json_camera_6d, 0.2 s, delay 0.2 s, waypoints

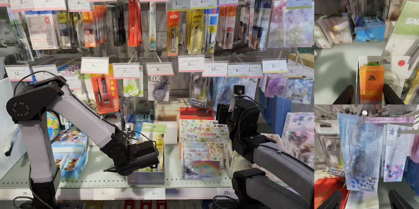R 276 1 838, 17 -48 86, 99 7 -16, 70. L -94 173 848, 0 -3 100, 100 -1 0, 45. Camera 609, -1 -92 -39
{"right": {"position": [0.276, 0.001, 0.838], "rotation": [-0.016, -0.876, -0.482, 0.985, 0.068, -0.156], "gripper": 0.070}, "left": {"position": [-0.094, 0.173, 0.848], "rotation": [-0.008, -0.999, -0.032, 1.000, -0.008, 0.003], "gripper": 0.045}}

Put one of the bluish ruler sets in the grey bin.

{"right": {"position": [0.277, 0.001, 0.838], "rotation": [-0.021, -0.875, -0.483, 0.984, 0.066, -0.163], "gripper": 0.070}, "left": {"position": [-0.093, 0.172, 0.844], "rotation": [-0.002, -1.000, -0.027, 1.000, -0.002, 0.010], "gripper": 0.046}}
